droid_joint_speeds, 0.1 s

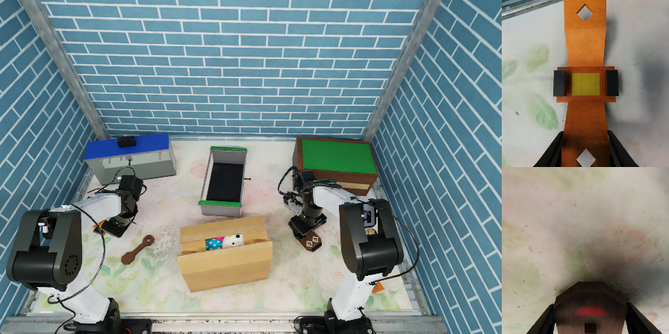R joints 10 101 61 -49 0 -24, 297 -253 17, 0 0 -100, 56 -83 0, 62. L joints -2 96 52 -36 -32 -71, 308 381 32, 16 51 -84, 95 -31 -1, 39. Camera -132 -48 875, 64 -2 -77, -1 -100 2

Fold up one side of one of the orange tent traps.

[-0.01, -0.19, 0.27, -0.52, 0.00, -0.12, 0.79, -0.08, -0.11, 0.41, -0.67, -0.01, -0.19, 1.00]
